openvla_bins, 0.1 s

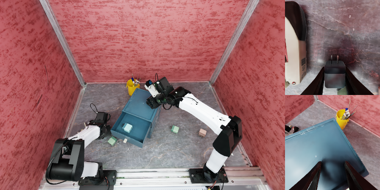R 54 32 817, -41 12 90, 76 -51 41, 54. L -251 258 914, -11 36 93, 94 -27 21, 41. Camera 880, 0 -65 -76

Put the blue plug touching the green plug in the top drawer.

128 128 128 127 128 128 155 128 127 126 128 128 128 0
